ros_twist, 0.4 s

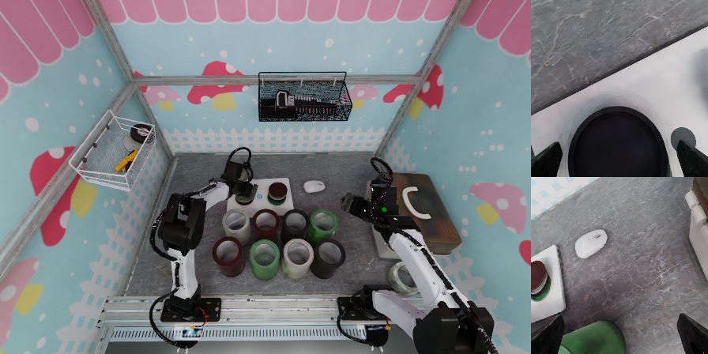R 316 -289 171, 70 7 -71, -24 -91 -33, 99. L 483 141 56, 56 -25 -79, -40 -92 0, 100. Camera -115 47 878, 63 0 -78, -1 -100 0

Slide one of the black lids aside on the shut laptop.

right_twist: {linear: {x: 0.000, y: 0.000, z: 0.000}, angular: {x: 0.00, y: 0.00, z: 0.00}}
right_gripper: {position: 0.099}
left_twist: {linear: {x: 0.000, y: -0.003, z: -0.002}, angular: {x: 0.00, y: 0.00, z: 0.00}}
left_gripper: {position: 0.100}
